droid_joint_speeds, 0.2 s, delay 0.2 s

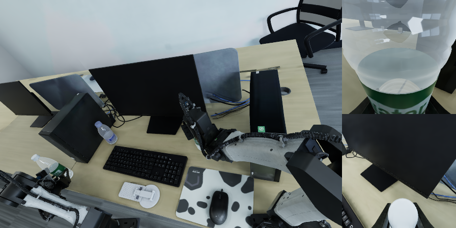R joints 45 75 42 14 22 6, 332 -66 209, 88 35 -31, 38 -92 3, 30. L joints 74 127 44 71 58 8, 256 684 55, 96 27 -11, 27 -96 3, 57. Camera -148 -180 710, 70 26 -67, 5 -95 -32

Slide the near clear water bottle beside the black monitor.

[0.01, 0.03, -0.07, 0.12, 0.02, 0.00, 1.00, 0.00, 0.07, 0.01, 0.09, 0.00, -0.03, 0.83]
